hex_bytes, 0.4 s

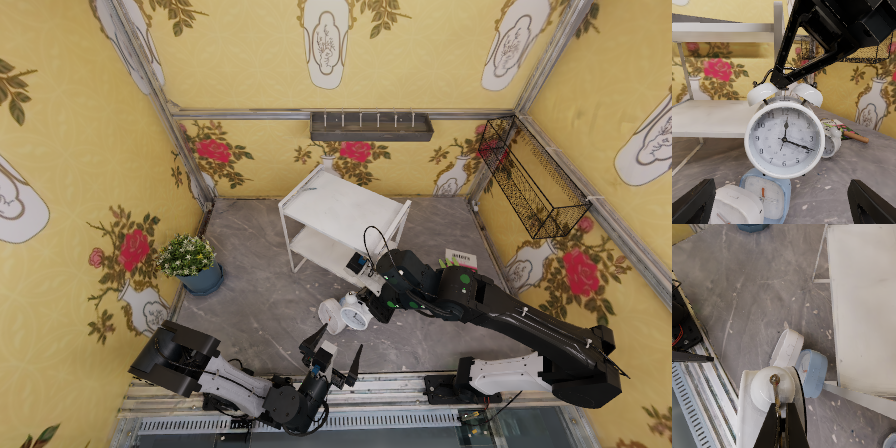R 68 616 288, -57 76 32, 52 3 85, 3. L 21 681 210, 51 -6 86, 86 0 -51, 92. Camera 894, 1 77 64, 100 -1 0

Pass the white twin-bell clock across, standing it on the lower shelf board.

8057FD7FB800800800FF6800800800800800800000
